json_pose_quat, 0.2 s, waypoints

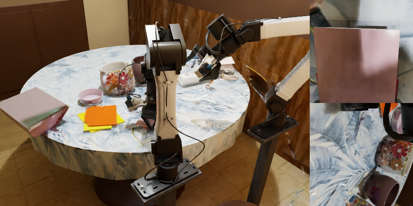R 249 -40 207, 56 46 -69, 53 45 72, 92. L 257 133 23, 2 -1 -100, 63 -78 2, 64. Camera -490 607 638, 73 -46 -51, -54 -84 0
{"right": {"position": [0.249, -0.040, 0.207], "rotation": [0.170, 0.387, 0.834, 0.353], "gripper": 0.092}, "left": {"position": [0.257, 0.133, 0.023], "rotation": [0.008, 0.942, 0.335, 0.006], "gripper": 0.064}}

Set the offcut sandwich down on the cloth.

{"right": {"position": [0.250, -0.040, 0.202], "rotation": [0.163, 0.389, 0.840, 0.341]}, "left": {"position": [0.256, 0.135, 0.011], "rotation": [-0.007, 0.942, 0.335, 0.002], "gripper": 0.058}}
